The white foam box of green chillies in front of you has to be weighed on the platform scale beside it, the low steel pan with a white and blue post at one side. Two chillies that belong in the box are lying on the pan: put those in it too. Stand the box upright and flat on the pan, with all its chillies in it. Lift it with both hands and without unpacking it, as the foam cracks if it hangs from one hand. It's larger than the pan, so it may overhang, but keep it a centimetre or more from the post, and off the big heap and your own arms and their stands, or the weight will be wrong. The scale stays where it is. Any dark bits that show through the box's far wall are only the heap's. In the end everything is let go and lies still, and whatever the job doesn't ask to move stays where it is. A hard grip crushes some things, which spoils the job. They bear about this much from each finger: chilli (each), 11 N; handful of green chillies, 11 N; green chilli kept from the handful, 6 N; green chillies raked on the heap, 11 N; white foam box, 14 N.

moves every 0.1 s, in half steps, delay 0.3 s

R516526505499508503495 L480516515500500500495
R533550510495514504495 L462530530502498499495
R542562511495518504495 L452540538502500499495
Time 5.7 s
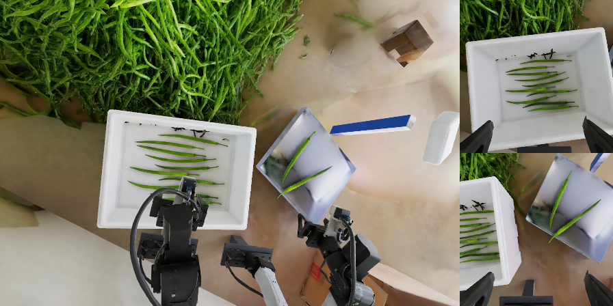C605 R619674190513588545597499474092 L512674215511588546598499478092

R546564510494524506495 L452546540500504500495
R548566509494530506495 L454548543502506499495
R548564509494530506495 L457546540501506497495
R549562508492534507495 L457546540501506497495
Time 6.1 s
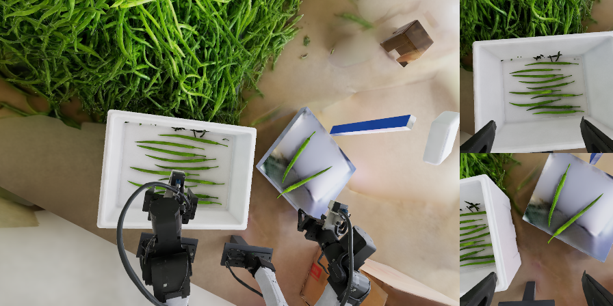C605 R623682191513590542595501469086 L506678219509587548598500482085

R549562508492536507495 L454546543501506497495
R547558507491534505495 L457546540501504497495
R546558505491536505495 L454548539501504497495
R549556506491538505495 L453548542503504497495
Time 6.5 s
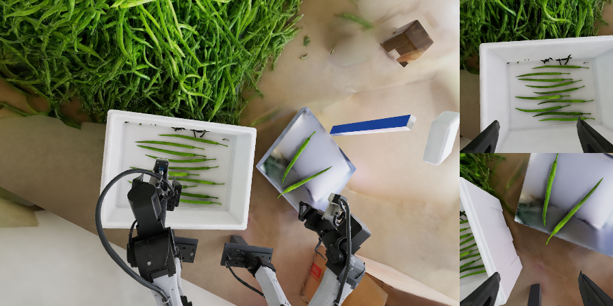C605 R630694193515592536589503455079 L497686226508587549599500484078

R546554505491536505495 L454544539503504497495
R546556505492538507495 L456548538503504497495
R548558505492538507495 L453548542503502497495
R546554505491536505495 L456546538503502497495
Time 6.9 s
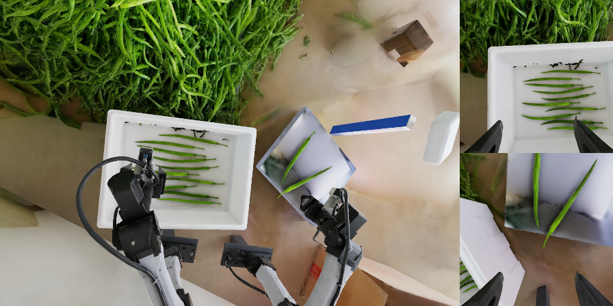C605 R636704195516594528580504440072 L488693233507586550599500486071

R548558505491536505495 L454550539503502497495
R551560506491538505495 L453550542503502497495
R551558506491536505495 L454548539503502497495
R551560508492536503495 L452548540
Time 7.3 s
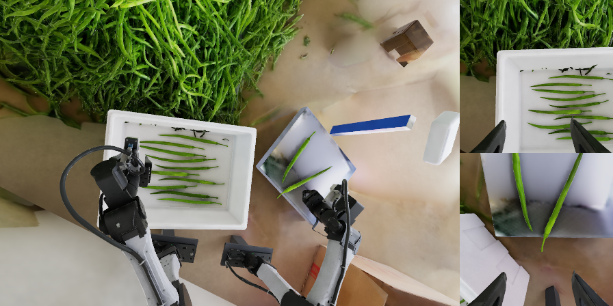C605 R642714196516597520569504427065 L479700240506585552599501487064

R558558514494534500495 L451542542505504496500
R558554516496534499495 L450536547506502498500
R558556516497528499495 L451534549508502499500
R558552520501524496495 L453532548511504501500
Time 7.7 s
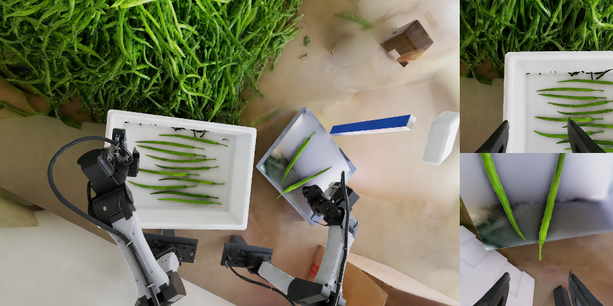C605 R647726196513599511555502417058 L471710246506586551599500489059

R555548519501520496495 L455534543508504499500
R543528515501514496495 L467522533506504500500
R536522513502510495500 L477518527506504500500
R535518515506506492500 L483514525509504501500
